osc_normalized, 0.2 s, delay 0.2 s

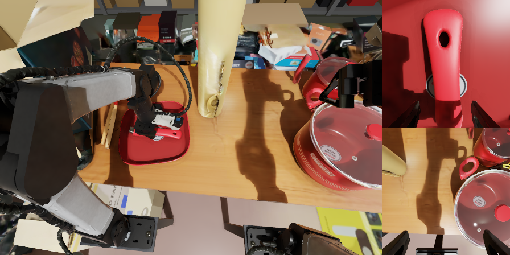R 272 -270 310, 45 0 -89, 2 -100 1, 93. L 323 184 38, 0 0 -100, -100 8 0, 65. Camera 53 8 563, 47 7 -88, 7 -100 -4

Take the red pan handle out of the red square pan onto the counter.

[0.000, 0.000, 0.000, 0.000, 0.000, 0.000, -1.00, -0.009, 0.001, -0.022, 0.000, 0.005, 0.000, -0.36]
